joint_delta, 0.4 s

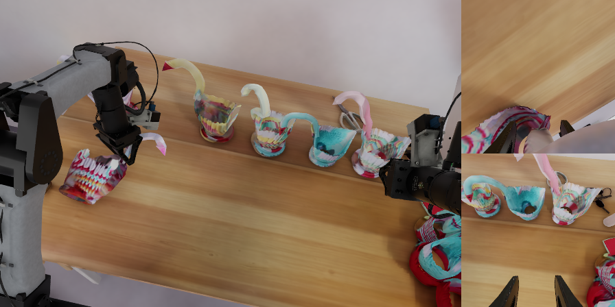R joints -3 76 73 -47 -5 -7, 359 -310 245, 65 6 -76, 11 -99 2, 39. L joints -2 128 109 -88 10 31, 362 270 83, -29 -16 -94, -48 -83 29, 47. Camera -3 -1 715, 57 2 -82, 18 -98 10

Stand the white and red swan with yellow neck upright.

R480477512478486501501 L500508509504515506499
